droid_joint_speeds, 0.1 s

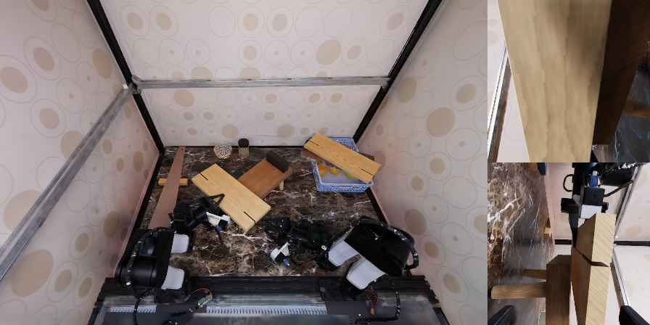R joints 44 94 7 85 -23 -91, 196 -19 132, 38 92 -4, 2 3 100, 78. L joints -6 84 12 67 41 90, 312 169 150, 69 -72 -7, -10 0 -99, 19. Camera -121 74 891, 65 0 -76, -1 -100 -1

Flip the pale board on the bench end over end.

[0.00, 0.00, 0.00, -0.02, 0.01, 0.00, 0.19, 0.03, -0.07, 0.00, -0.18, 0.01, -0.08, 1.00]
